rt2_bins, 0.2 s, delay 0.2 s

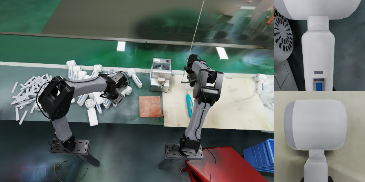R 428 -448 33, 4 -49 -87, -100 -9 0, 22. L 278 83 38, 15 -9 -98, -56 -83 -1, 21. Camera -173 -40 851, 55 0 -84, 4 -100 2

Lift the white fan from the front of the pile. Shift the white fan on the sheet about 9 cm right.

0 130 122 145 128 128 128 255 133 117 136 108 127 141 255
